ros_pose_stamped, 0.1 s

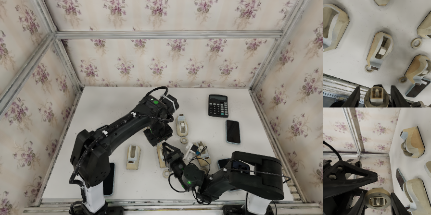R 235 32 156, 86 51 -1, -1 -2 -100, 36. L 258 55 165, 3 -8 -100, 50 -86 9, 45. Camera -135 59 870, 64 -2 -77, -1 -100 1
right_pose: {position: {x: 0.2346, y: 0.0324, z: 0.1562}, orientation: {x: -0.620, y: 0.350, z: -0.353, w: 0.607}}
right_gripper: {position: 0.0358}
left_pose: {position: {x: 0.2582, y: 0.0553, z: 0.1651}, orientation: {x: 0.965, y: 0.258, z: 0.006, w: 0.043}}
left_gripper: {position: 0.0450}

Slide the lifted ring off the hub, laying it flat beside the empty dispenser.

right_pose: {position: {x: 0.2346, y: 0.0324, z: 0.1563}, orientation: {x: -0.620, y: 0.350, z: -0.353, w: 0.607}}
right_gripper: {position: 0.0264}
left_pose: {position: {x: 0.2582, y: 0.0553, z: 0.1649}, orientation: {x: 0.965, y: 0.258, z: 0.006, w: 0.044}}
left_gripper: {position: 0.0427}
